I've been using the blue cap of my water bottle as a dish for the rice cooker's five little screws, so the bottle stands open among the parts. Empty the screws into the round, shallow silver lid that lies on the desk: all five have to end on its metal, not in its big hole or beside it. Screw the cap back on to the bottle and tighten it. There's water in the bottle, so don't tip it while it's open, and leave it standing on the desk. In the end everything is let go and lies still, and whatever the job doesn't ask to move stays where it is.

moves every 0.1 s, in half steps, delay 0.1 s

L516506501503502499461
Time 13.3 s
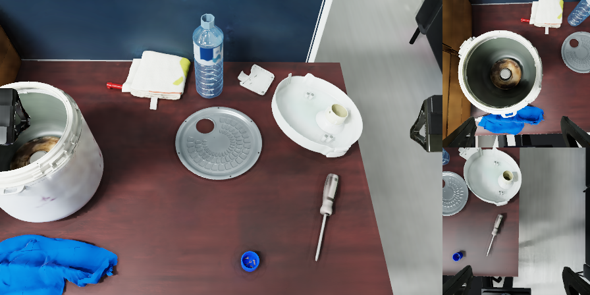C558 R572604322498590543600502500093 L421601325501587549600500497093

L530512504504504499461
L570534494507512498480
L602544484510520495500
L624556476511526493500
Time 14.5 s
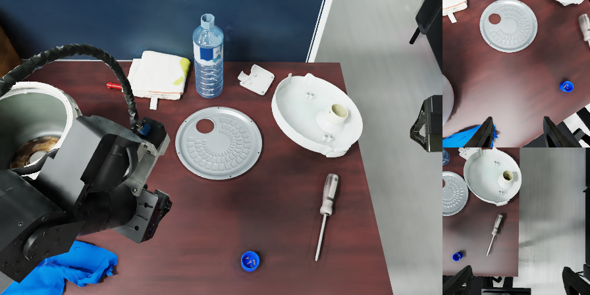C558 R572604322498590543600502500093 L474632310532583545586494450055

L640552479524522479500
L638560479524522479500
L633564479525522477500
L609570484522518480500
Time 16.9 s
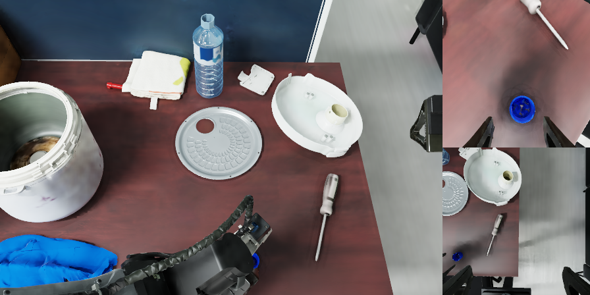C558 R572604322498590543600502500093 L508667298549576542566499425055

L532518511494496506500
L523520512494494506500
L517520512494494504500
R499498502502500501461 L513508511495494503467
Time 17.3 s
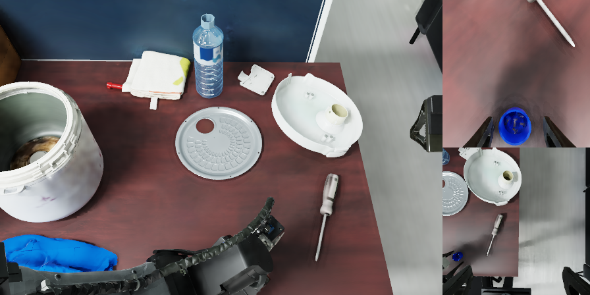C558 R572604322498590543600502500093 L511671298545579541566501425055

R501498504502500501461 L511498510498496499467
R488492523515500505480 L509490509499496497483
R477488543528500510500 L506492508499496497492
R442488561551494519500 L506492506499496497492
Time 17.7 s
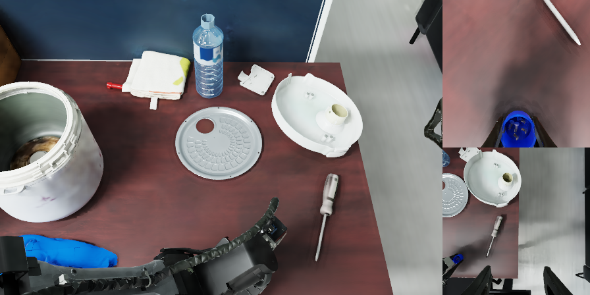C558 R572604324498589546600502500055 L512674299544581540566502425031

R413484572569490527500 L506492506499496497492
R391480573582486534500 L504486501496496494490
R388470576588484538500 L497480495490496492490
R392464576588482540500 L491470484473496485490
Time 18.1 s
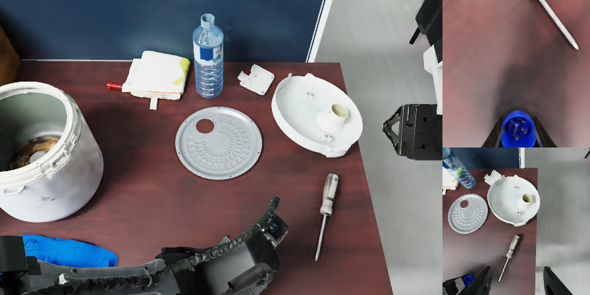C558 R559610329486574565599512508055 L513673299544580540567501426031

R397458573585482541500 L489454477455494477490
R402450566583482541500 L485438493437492473490
R407444557582482540500 L486432504423492472490
R414436543579482541500 L485422531417494472490
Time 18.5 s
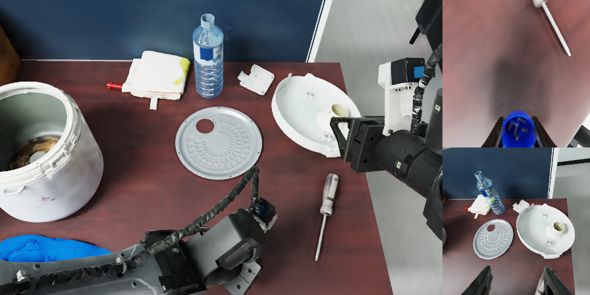C558 R543616337467547582594524523055 L510667301549582528571481432031

R420430532577484541500 L481416544412498473490
R426428520573484539500 L482412559413500471490
R431432511570484538500 L483414564413504471490
R442438502566488537500 L489406559417504466490
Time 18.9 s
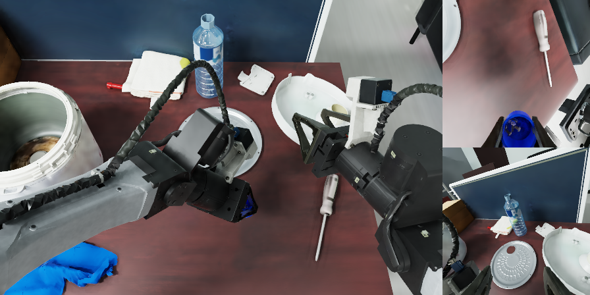C558 R529617340453517587586531540055 L508652320561579506572449453031

R447440495562488535500 L494392555420504463490
R455446489554492533500 L503382547425502458490
R464452488547492529500 L511374544428500457490
R475458487539496523500 L515380530436500459490
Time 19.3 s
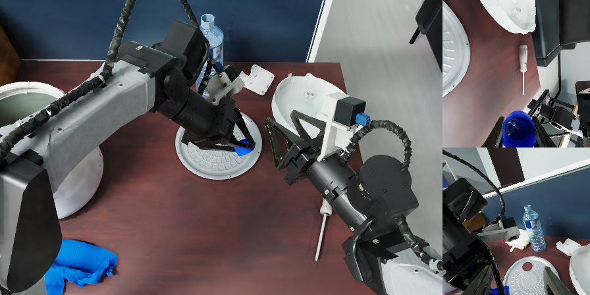C558 R520619341446497584579532552055 L508638338572569489564428473031

R482466490529498520500 L517384525442500459490
R491470491520500515500 L512408508450500466490
R498476493515500511500 L506426500459500471490
R504480495510502508500 L502454488467500480490
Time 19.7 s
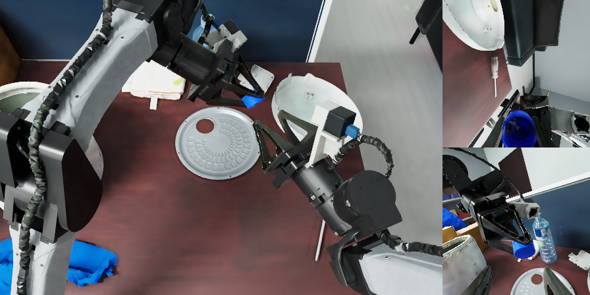C558 R515618340444483581575532559055 L511620351584550480549414489031

R503488497506502506500 L501468485473500485490
R503492499 L499480485479502489490
R503496499 L499486489482502490490
L499490489484502490490
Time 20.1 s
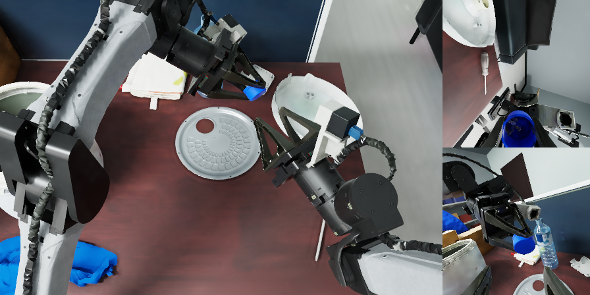C558 R515616340444479580574531560055 L512616351586545478545411495031

L497492489486502491490
L497492489486502491490
L497492491488502492490
L499494491490502492490
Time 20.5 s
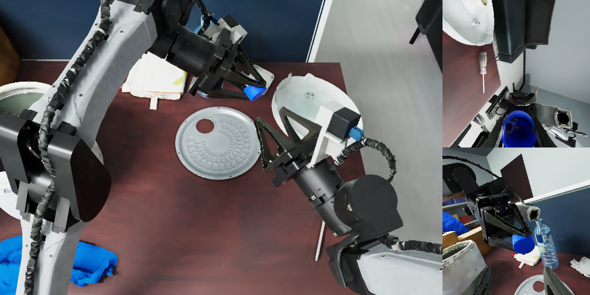C558 R516616339445479581574532559055 L512615351587544476544410497031

L499496496494500494490
L501498496
hold
L500490500
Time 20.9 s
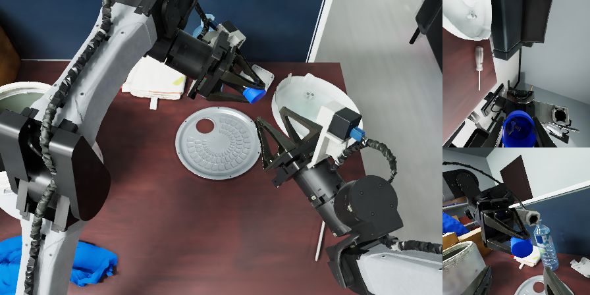C558 R516616339445478581574532559055 L511617350588540473542409502031

L500486500
L498486499
L499488497
L499488497
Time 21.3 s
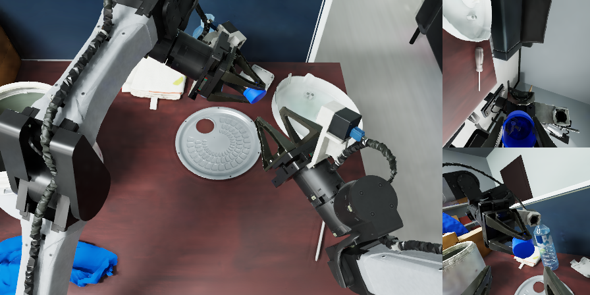C558 R516616339445478581574532559055 L512617350588540474542409502031

L499488497
L499490497
L498494499
hold
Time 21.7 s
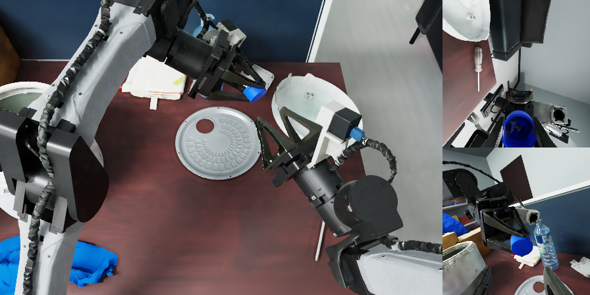C558 R516616339445478581574532559055 L512615350588540474541409501031

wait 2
R499500504
R497500509
R493496521
R491490533503498499500
R489480540
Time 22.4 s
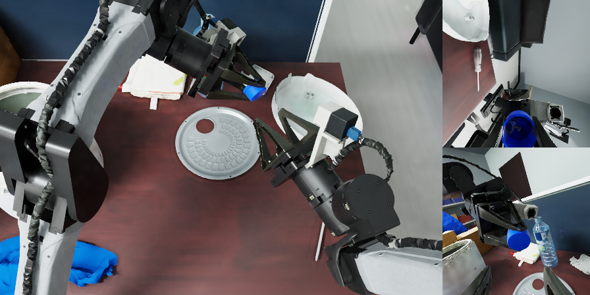C558 R515618341445480581574532559055 L511615350588540475541409500031

R488478542
R483478539506496502500
R483478539506496502500
R482480534
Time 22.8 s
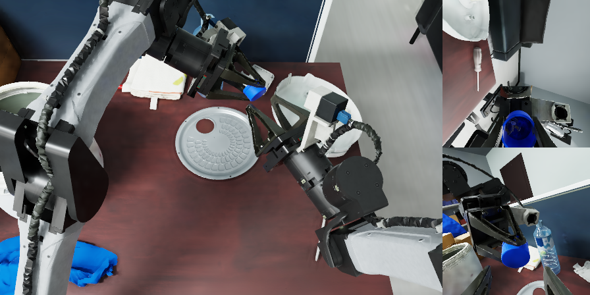C558 R513617346444479580574532559055 L511615350588540475541409501031

R482478528506496502500
R487480519504496501468
R492484516504498501468
R496488511502498501483
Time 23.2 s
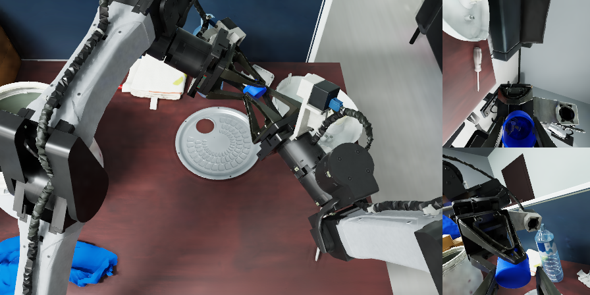C558 R510615350444478579573531561040 L511615350588540475541409501031

R501490511502502501492
R503490511502502501492 L503502497499502502540
R504490512502502501492 L503502497499502502540
R504490512 L503504497497502501540
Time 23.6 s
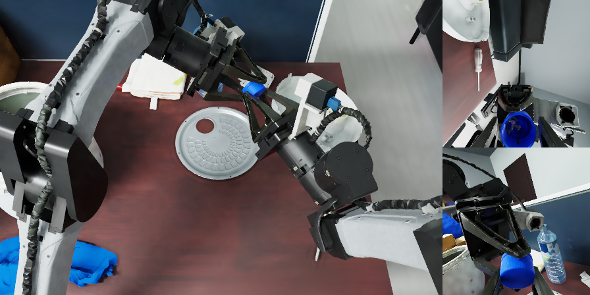C558 R509615350442477578572531562031 L511614350588540475541409500057

R502490507 L502518501496502501525
R501494503 L501520503495500503517
L503520503496500501505
L503518503
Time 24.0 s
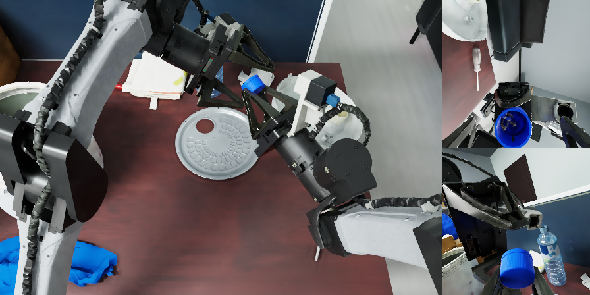C558 R509614351442477578572531562031 L511612350588540475541409499093

L503514505
L503506505
L501502504
hold
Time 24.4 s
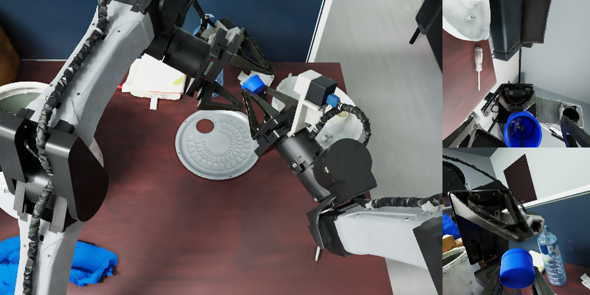C558 R509614351442477578572531562031 L511615350588540475542409500093

L485494508500496500500
L472488514502492501500
R502498501 L451482532523484506500
L431474549543478510500
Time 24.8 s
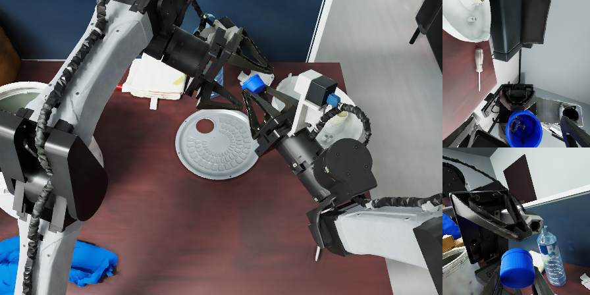C558 R509614351442477578572531562031 L510615351588541476542409501093

R504514508500510494490 L424462557574472518500
R504530512497518489490 L427444562604470524500
R504568518492528478490 L432446570621468530500
R501602522487536470490 L435454588630466533500
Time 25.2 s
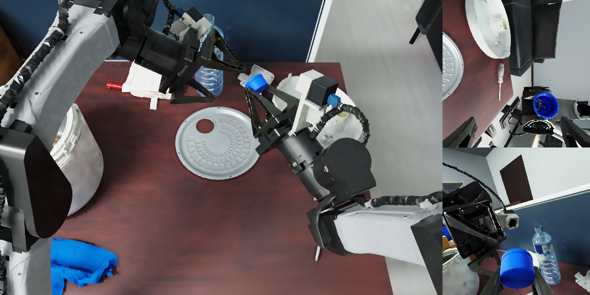C558 R510616353446478581576530558031 L498617356585553498552416486093

R497630520481540462490 L434472602630462533500
R501642517479542457490 L429480611630458535500
R506642513480544453490 L423474609628456534500
R509640511478542453490 L422454607630456533500
